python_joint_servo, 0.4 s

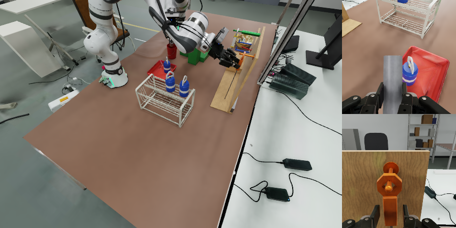R joints 11 23 -1 -99 -141 164 144, 794 -350 310, 95 3 -32, 3 -100 1, 43. L joints -37 18 -28 -119 110 171 -108, 256 -114 197, 38 -63 -68, -86 -52 1, 31. Camera 814 -1087 757, -30 51 -80, 87 50 -1
right.servo_j([0.198, 0.399, -0.009, -1.725, -2.452, 2.861, 2.522])
right.gripper.move(0.043)
left.servo_j([-0.652, 0.314, -0.497, -2.076, 1.918, 2.993, -1.877])
left.gripper.move(0.031)

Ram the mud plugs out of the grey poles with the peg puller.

right.servo_j([0.198, 0.396, -0.008, -1.727, -2.452, 2.863, 2.520])
right.gripper.move(0.004)
left.gripper.move(0.000)
